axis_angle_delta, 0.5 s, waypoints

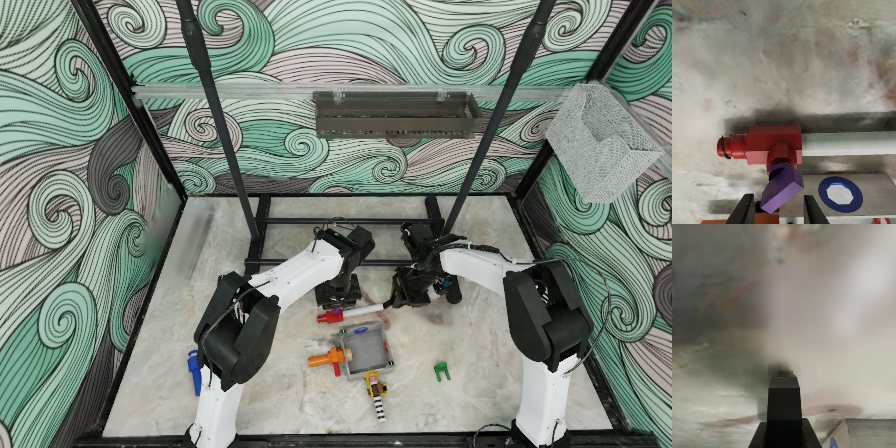R 341 -95 33, -7 37 -93, -98 -20 -1, 14. L 308 62 79, 0 0 -100, 16 -99 0, 27. Camera -52 74 844, 63 -1 -78, -1 -100 1

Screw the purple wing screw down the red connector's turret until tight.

right position: 0.1 -0.3 -0.1; rotation: -0.89 -0.20 -0.41 0.7; gripper: 0.0
left position: 0.3 -0.1 -0.6; rotation: -0.64 -0.77 0.00 0.4; gripper: 0.0
